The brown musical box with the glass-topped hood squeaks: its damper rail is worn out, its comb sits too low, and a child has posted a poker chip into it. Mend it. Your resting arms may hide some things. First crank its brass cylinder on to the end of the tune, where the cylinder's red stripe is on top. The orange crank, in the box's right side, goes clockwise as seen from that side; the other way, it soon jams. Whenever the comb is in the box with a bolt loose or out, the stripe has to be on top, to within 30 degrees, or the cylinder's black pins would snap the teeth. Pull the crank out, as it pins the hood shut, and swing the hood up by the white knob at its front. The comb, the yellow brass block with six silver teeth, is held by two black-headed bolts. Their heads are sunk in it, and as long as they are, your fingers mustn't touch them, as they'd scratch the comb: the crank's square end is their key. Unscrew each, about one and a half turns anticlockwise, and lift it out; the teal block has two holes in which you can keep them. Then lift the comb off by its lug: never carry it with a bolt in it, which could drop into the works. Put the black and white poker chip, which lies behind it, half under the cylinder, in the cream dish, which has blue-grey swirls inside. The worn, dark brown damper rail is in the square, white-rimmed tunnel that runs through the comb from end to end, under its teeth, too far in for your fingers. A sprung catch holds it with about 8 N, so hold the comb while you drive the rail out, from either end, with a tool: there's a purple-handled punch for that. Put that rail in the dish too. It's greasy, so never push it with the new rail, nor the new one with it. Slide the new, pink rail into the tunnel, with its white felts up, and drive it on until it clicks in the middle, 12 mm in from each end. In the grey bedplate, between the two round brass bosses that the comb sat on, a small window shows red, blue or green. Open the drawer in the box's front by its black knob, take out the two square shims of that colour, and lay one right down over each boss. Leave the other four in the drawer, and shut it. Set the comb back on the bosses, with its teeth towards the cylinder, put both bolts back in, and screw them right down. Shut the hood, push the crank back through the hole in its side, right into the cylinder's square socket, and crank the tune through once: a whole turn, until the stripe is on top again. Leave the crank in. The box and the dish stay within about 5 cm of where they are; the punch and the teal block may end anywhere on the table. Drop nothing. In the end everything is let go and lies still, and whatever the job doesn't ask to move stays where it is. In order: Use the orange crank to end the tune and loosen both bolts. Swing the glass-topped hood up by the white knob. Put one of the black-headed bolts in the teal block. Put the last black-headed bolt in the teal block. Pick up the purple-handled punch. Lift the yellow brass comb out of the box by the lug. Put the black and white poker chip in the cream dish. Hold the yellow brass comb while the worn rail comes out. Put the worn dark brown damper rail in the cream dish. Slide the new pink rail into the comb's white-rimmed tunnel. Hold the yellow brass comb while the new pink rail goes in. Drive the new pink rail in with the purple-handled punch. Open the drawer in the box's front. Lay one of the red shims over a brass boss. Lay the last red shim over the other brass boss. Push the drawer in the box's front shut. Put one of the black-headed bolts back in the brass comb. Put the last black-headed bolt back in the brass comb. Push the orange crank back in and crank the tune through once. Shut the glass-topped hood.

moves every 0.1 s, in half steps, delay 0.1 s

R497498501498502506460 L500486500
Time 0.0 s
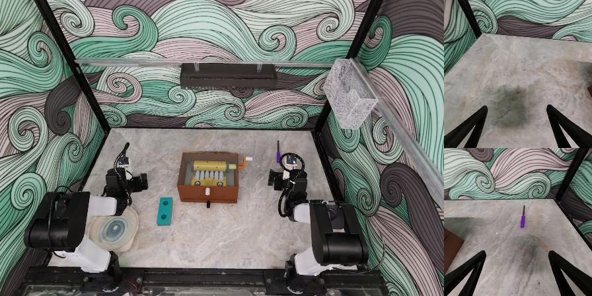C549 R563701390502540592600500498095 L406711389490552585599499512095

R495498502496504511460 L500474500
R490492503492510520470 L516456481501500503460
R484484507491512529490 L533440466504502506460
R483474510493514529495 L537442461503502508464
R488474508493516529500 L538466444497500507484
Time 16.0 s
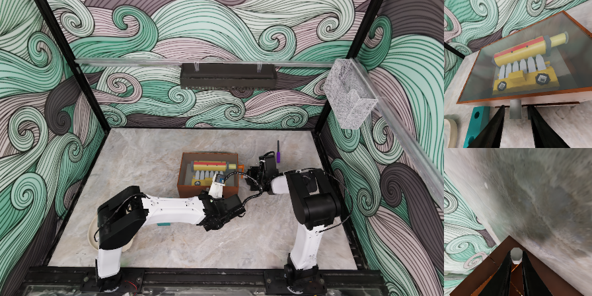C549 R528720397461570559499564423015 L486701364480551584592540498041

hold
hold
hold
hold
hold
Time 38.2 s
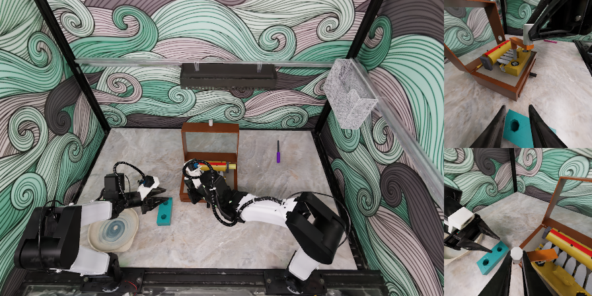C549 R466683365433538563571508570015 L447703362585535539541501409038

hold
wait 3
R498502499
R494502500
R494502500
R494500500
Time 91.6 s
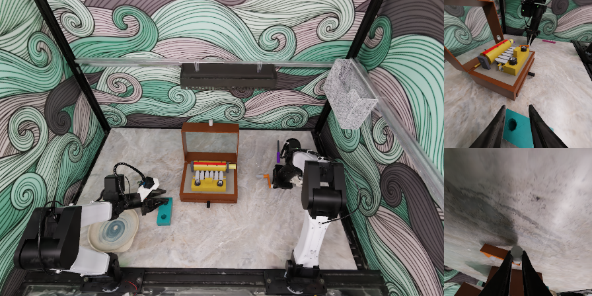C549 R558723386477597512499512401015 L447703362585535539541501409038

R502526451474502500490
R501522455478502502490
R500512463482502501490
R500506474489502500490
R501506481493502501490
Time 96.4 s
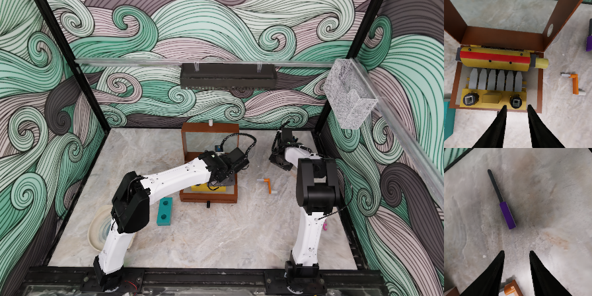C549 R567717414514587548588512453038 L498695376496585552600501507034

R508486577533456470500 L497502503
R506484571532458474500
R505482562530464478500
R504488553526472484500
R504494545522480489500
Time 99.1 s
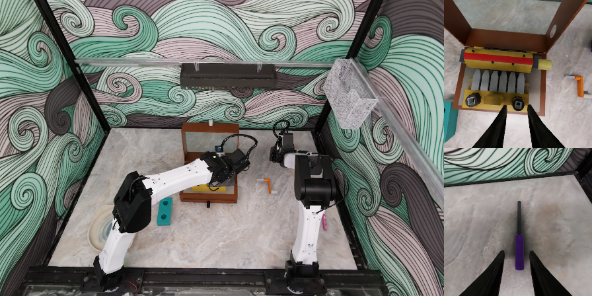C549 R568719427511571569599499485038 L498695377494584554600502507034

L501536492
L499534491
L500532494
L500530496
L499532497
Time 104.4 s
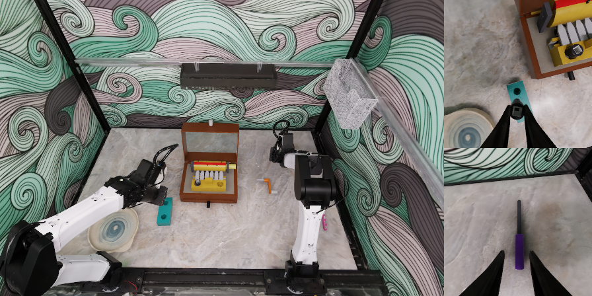C549 R568719427511572569599499485038 L442702360512588547596502472023

L507502520513508494490
L509498521513506494490
L505502519510504496490
L506502517510504497490
L505502519510504497490
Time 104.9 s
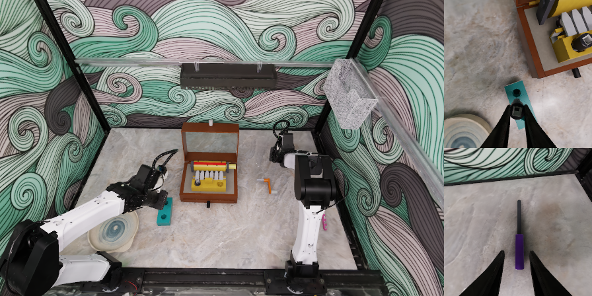C549 R568719427511572569599499485038 L442705360513586549595502470023

L503504519508502497490
L504506517507502499490
L504502517507502499490
L504496517507502499490
L504490517507502499490
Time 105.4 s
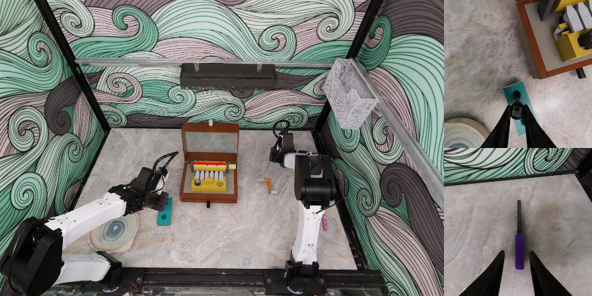C549 R568719427511572569599499485038 L442708360513586549595502470023

L505488515505502498490
L503488514505502498490
L502490512
L502488512
L503490508
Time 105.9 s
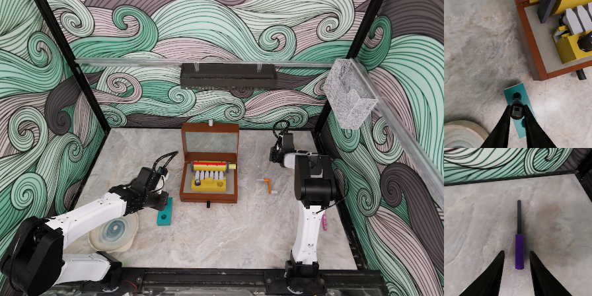C549 R568719427511572569599499485038 L442707362514585550595502470023

L504492506
L502492505
L502492505
L502494505
L501496503
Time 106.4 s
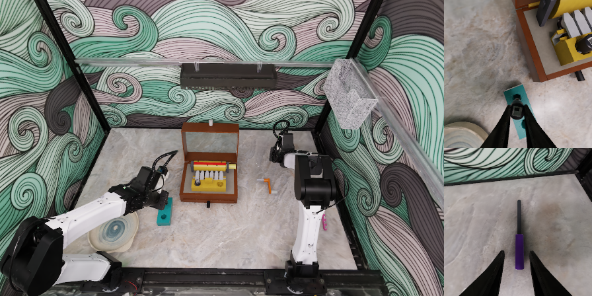C549 R568719427511572569599499485038 L442706362515585551595502469023

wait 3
L498504499
L498508499
L498512499
L499518497
L500520496
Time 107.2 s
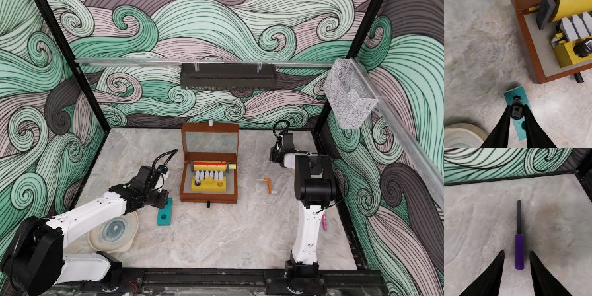C549 R568719427511572569599499485038 L443706363515584552595502470023

L499524493
L496530490
L494532487
L494532487
L496530490
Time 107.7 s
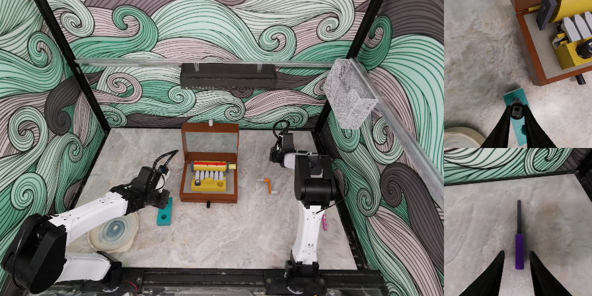C549 R568719427511572569599499485038 L443708364515584553595502470023

L496526490
L496522490
L494520487
L494520487
L494520487
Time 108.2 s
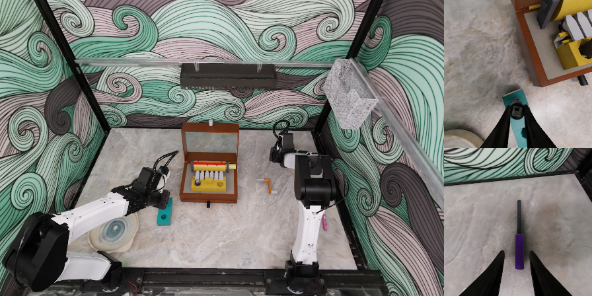C549 R568719427511572569599499485038 L443709364515583553595502470023

L494520487
L494516487
L497510492
L500504496
hold
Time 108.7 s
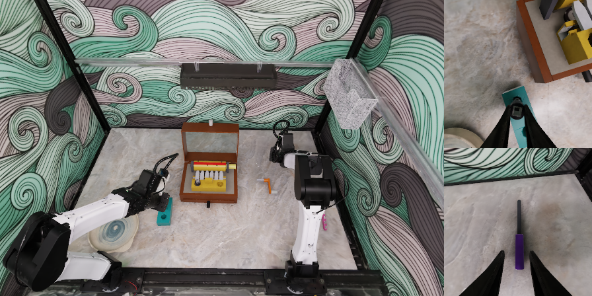C549 R568719427511572569599499485038 L442712363515585551595502470023

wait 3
L502506501
L503514503
L503520503
L501524503
L501516503
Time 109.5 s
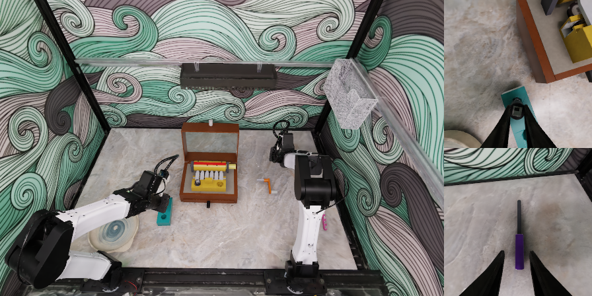C549 R568719427511572569599499485038 L442714362514585551595502470023

L501508503
L503502503
L501500503
L502502501500502500514
L502502501500502500511
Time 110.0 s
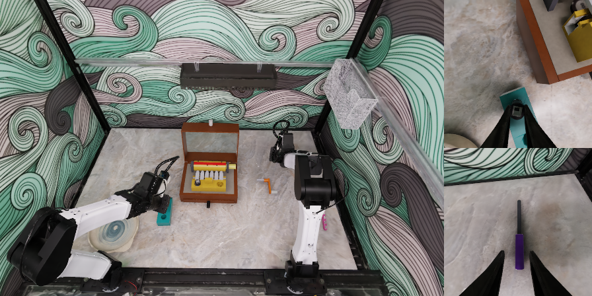C549 R568719427511572569599499485038 L442715363515585551595502470023

L500502500500500500510
hold
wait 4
L501488498
L500476500
L503446499
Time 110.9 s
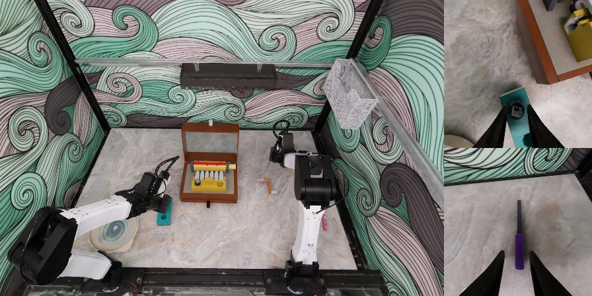C549 R568719427511572569599499485038 L442716362514585551595502469033

L505414504500502500500
L530394516503514499500
L548398521497524501500
L564434517491536507500
L577464513486544509500
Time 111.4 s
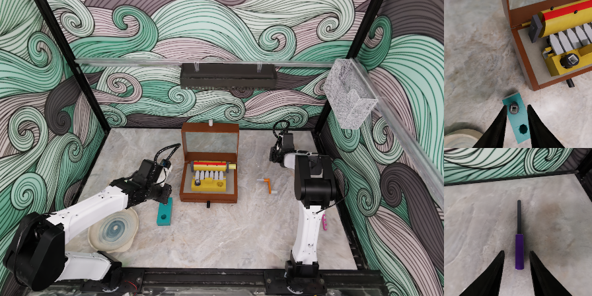C549 R568719427511572569599499485038 L449698369519583552593502462033

L558490501486536509500
L559490504488536508500
L565480511491538507500
L561476516494534504500
L557478514494534504500
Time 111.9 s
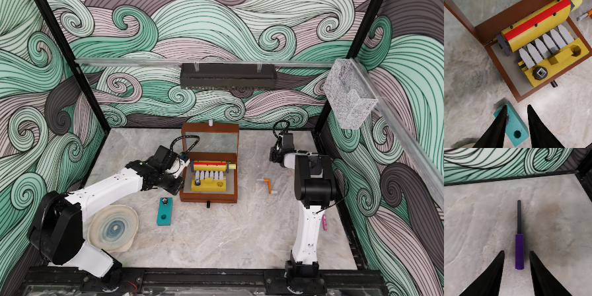C549 R568719427511572569599499485038 L462697373526587541582503442033

L547482506493532506500
L549482507493530506500
L546482503494528504500
L529488497495520502500
L523494496495516502500
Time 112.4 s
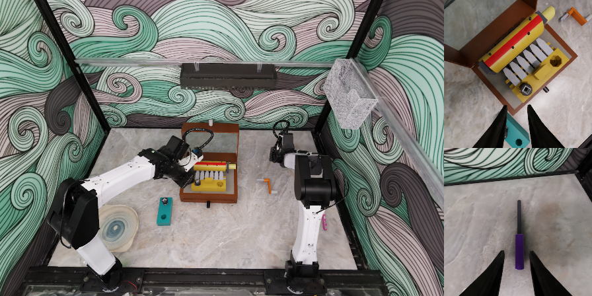C549 R568719427511572569599499485038 L470695376529589535572504430033

L520498497495514502500
L525498501496514500500
L525498501496514500500
L526496500496514500500
L526494500497514501500
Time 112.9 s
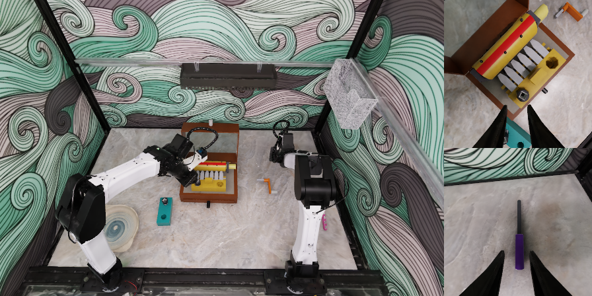C549 R568719427511572569599499485038 L472696377530590531567503426033

L524494499498512499500
L517494496498510499500
L512492496498506499500
L510490497
L510490497
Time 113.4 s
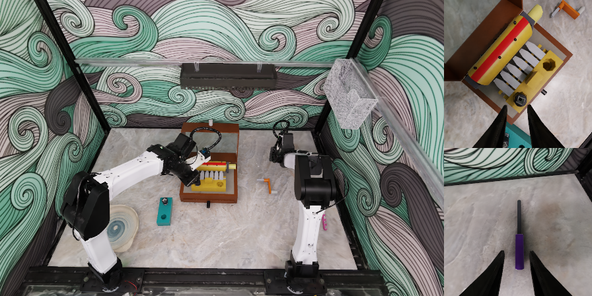C549 R568719427511572569599499485038 L474697378531590530565503424033

L510490497
L510492497
L508492497
L504496495
L501500496
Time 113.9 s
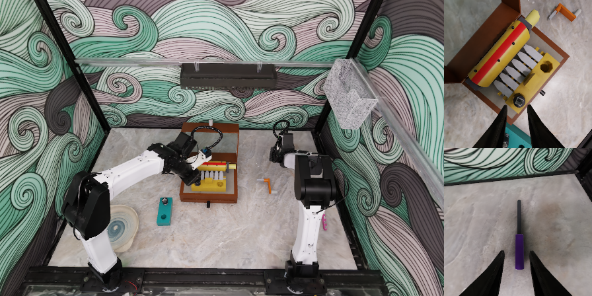C549 R568719427511572569599499485038 L475696378532590529564503423033

hold
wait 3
L502510501
L502520501
L502522501
L500528500
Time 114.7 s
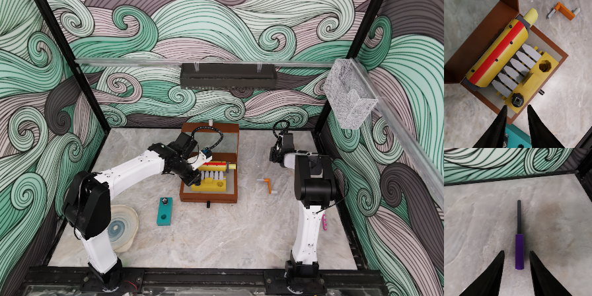C549 R568719427511572569599499485038 L476696378532590529563502423033

L501530498
L501532498
L500532500
L500532500
L498530499
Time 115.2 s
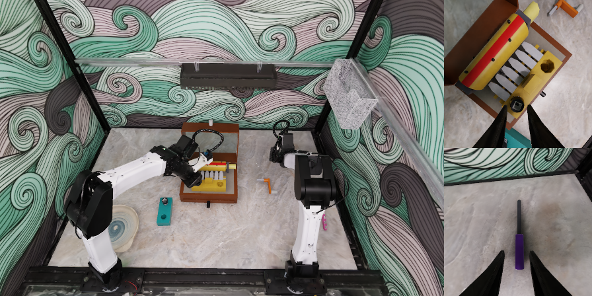C549 R568719427511572569599499485038 L476700377532590529563502422033

L498524499
L498518499
L498514499
L498514499
L497514497
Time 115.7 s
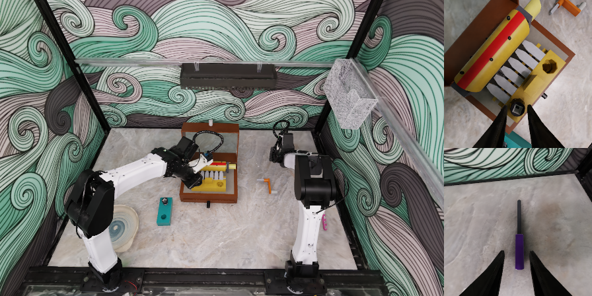C549 R568719427511572569599499485038 L476701378532590529563502422033

L497514497
L497512497
L498506499
hold
hold
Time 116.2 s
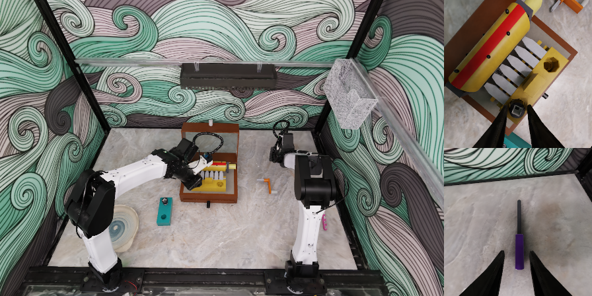C549 R568719427511572569599499485038 L476703377532590529563502422033

hold
hold
L498500499500502500467
L498500499500502500467
L498500499500500500479
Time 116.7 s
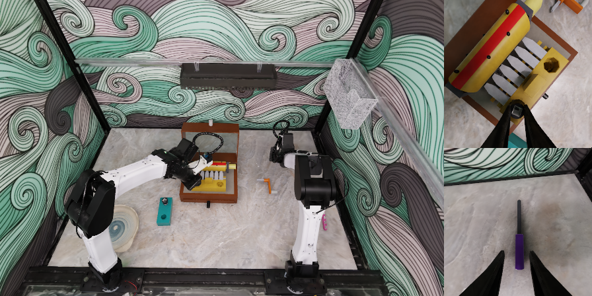C549 R568719427511572569599499485038 L476703377532590529563502422023

L498500499498500499478
L498500499498500499478
L498496499
L501490498
L501472498
L501454498
L501430498
L501412498
L496398494500502500490
L488388487
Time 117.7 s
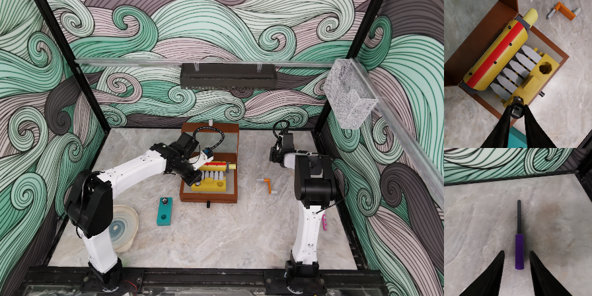C549 R568719427511572569599499485038 L477694378532590528563502422023

L465426464500510500490
L444462445500518500490
L431490436499522502490
L429506439500522500490
L435512446503524499490
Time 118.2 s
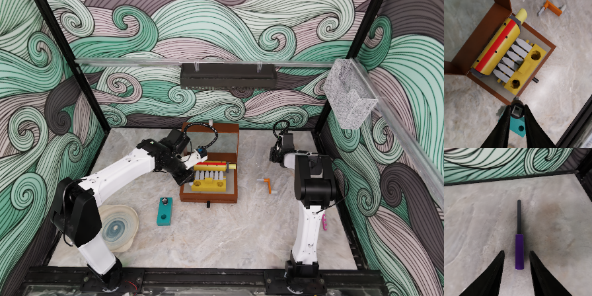C549 R568719427511572569599499485038 L468689370532592524556501417023

L441514448503526497490
L445510454509526495490
L447508455510528491490
L448510453510528491490
L449510456509528493490
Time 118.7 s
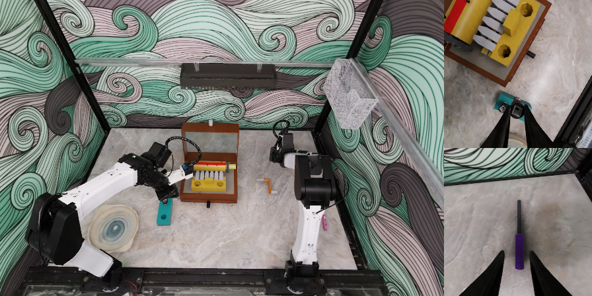C549 R568719427511572569599499485038 L454697358534592517545499411023

L455510461509526493490
L460508465509524493490
L469504470509522495490
L482496480509518495490
L490498487507514494490
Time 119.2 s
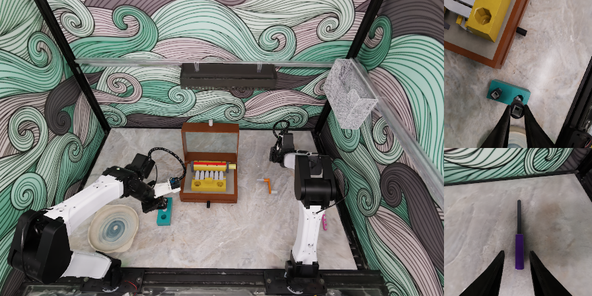C549 R568719427511572569599499485038 L446702351537592514534500406023

L493502491505510493490
L493506491505506493490
L494504493505506493490
L497500497507506494490
L498498499507504494490
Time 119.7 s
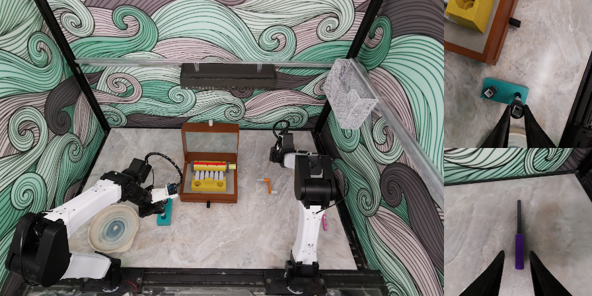C549 R568719427511572569599499485038 L444706348538592512530500405023

L496498499506504496490
L496498499504504495490
L498492499504502495490
L502490501505502493490
L502488501504500495490
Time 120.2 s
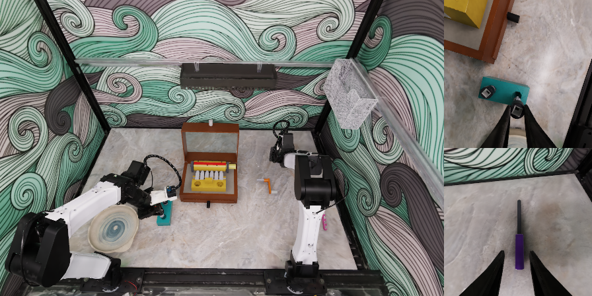C549 R568719427511572569599499485038 L443708348538592512529501404023

L502486501504500495490
L502486501504500495490
L502486501504500495490
L502488501
L501492498
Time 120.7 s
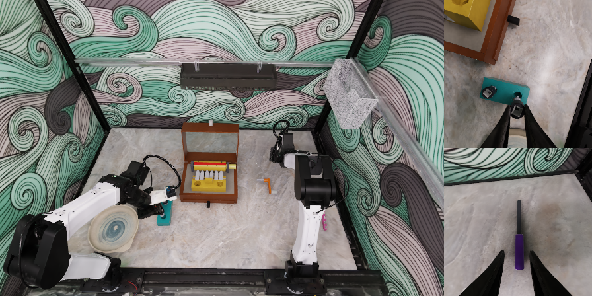C549 R568719427511572569599499485038 L443707348539591514529502404023

hold
hold
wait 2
L501504496
L502508494
L502512494
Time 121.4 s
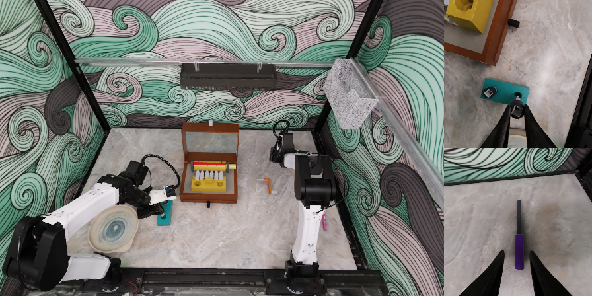C549 R568719427511572569599499485038 L443706348540591514528502404023

L503516497
L504514501
L505514504
L505514504
L505516504
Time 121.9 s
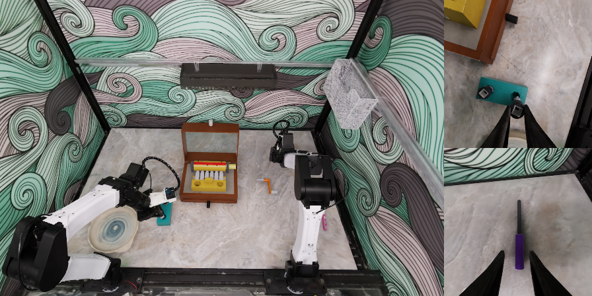C549 R568719427511572569599499485038 L443709347540591513528501404023

L506516507
L505518504
L505516504
L503514503
L504512501
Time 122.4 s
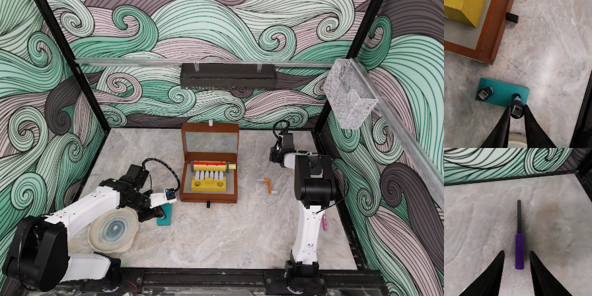C549 R568719427511572569599499485038 L443710347541590515529503404023

L504512501
L504512501
L504510501
L502510501
L502506501
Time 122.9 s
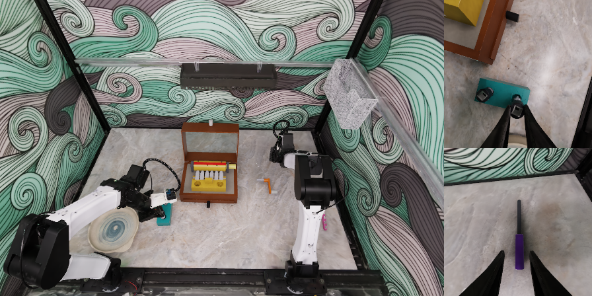C549 R568719427511572569599499485038 L443711348540590514529502404023

hold
hold
hold
hold
hold
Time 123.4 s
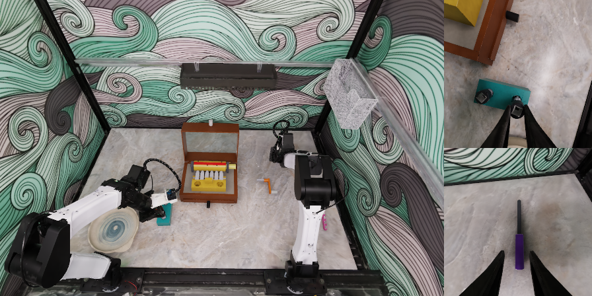C549 R568719427511572569599499485038 L444711348541590514529502404023

L497508501
L497514503
L497520503
L497522501
L497516503
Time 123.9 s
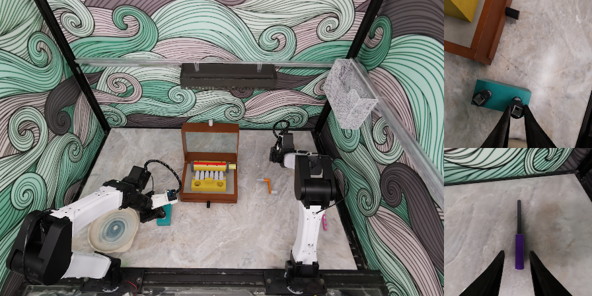C549 R568719427511572569599499485038 L444714348540590514529502404023

L499510504
L499504504
hold
L497502503500500500514
L499502504500500500511
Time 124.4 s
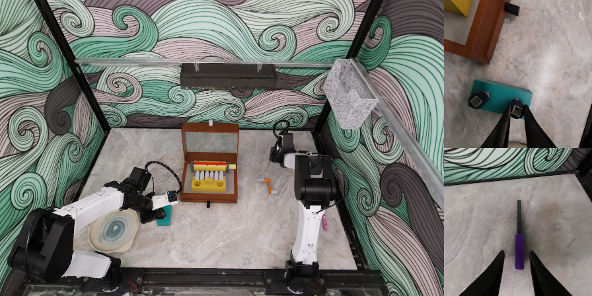C549 R568719427511572569599499485038 L444715348540590513529501404023

L499502502500500500510
hold
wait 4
L500486500
L498476499
L514450512502504494500
